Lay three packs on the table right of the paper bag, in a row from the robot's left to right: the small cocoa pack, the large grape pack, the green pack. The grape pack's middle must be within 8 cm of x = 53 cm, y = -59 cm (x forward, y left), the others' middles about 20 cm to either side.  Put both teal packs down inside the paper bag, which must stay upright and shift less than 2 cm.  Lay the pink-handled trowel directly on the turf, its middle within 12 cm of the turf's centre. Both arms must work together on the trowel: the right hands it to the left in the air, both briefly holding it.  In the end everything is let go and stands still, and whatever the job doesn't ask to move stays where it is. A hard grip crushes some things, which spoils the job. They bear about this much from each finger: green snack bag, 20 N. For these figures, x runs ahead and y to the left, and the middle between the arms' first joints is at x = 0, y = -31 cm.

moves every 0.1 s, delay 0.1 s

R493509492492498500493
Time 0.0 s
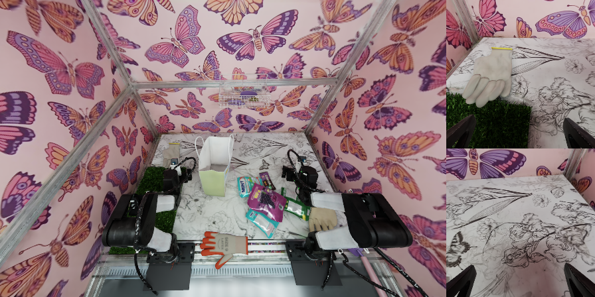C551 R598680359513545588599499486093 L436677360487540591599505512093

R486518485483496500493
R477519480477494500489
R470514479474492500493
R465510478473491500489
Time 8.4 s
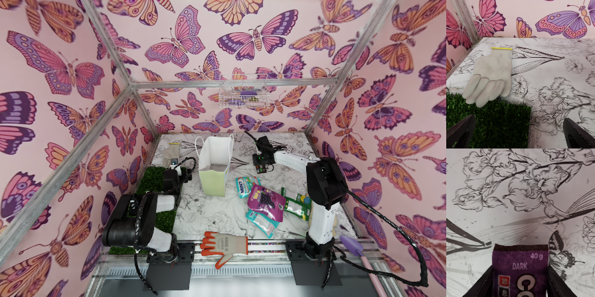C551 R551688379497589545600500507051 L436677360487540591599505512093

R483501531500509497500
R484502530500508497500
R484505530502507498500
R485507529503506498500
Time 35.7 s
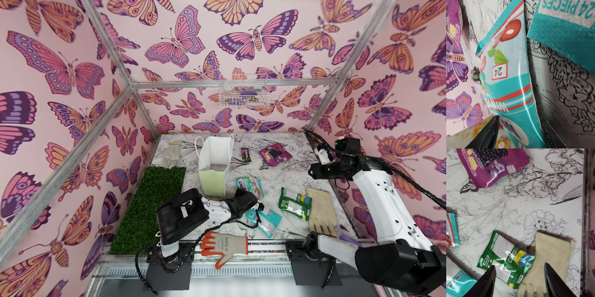C551 R605648331501591541600499500050 L526693329527563573477578442040

L505498502500500500492
L505494502500500500492
L505491502500500500492
L504483500500500500492
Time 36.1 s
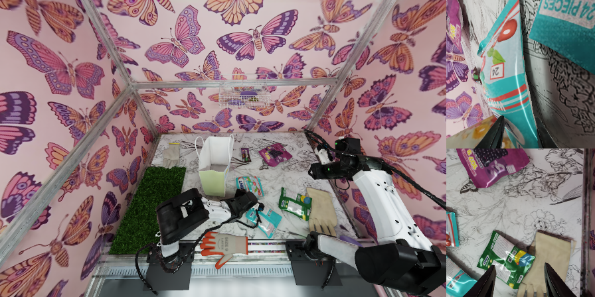C551 R605648331501591541600499500050 L527693329527563573477578442029

L503475498500500500492
L502467497500500500492
L502463496500500500492
L502463496500500499492
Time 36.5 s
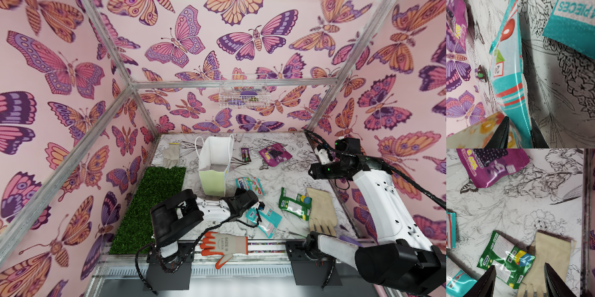C551 R605648331501591541600499500050 L526687329526563573476577441018

L501464495500499499492
L502472497500499499493
L504479499501499498495
L505484501502499497495
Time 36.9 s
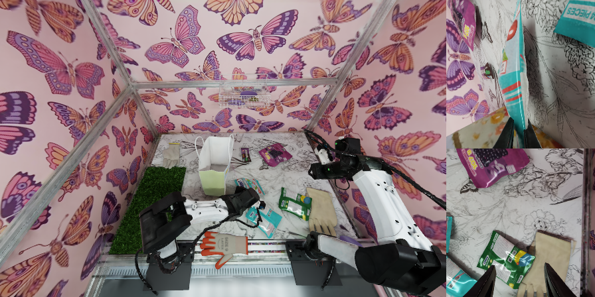C551 R605648331501591541600499500050 L525682327525565572474576440009

L506485501502499496495
L507484502502499496495
L507484502502499496495
L507484502502499496506
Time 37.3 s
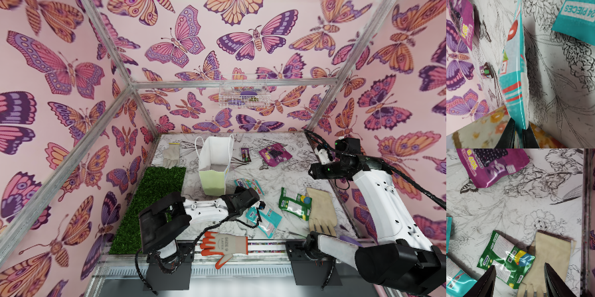C551 R605648331501591541600499500050 L525682327524566571473575440008

L508483502503499495500
L509482503503499495500
L509482503503498495500
L509482503503498495500
L509482503503498495500
L509482504503498494500
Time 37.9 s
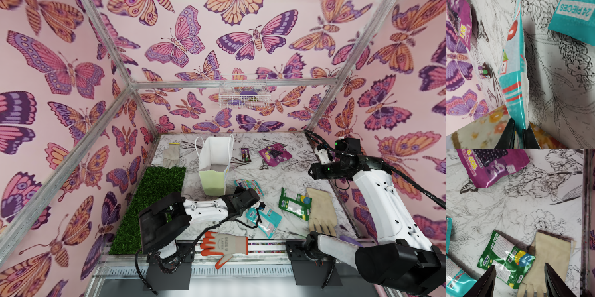C551 R605648331501591541600499500050 L525682326524566571472575440008

L508482504503498494500
L507484504503498495500
L506485504503498495500
L506485504503498495500
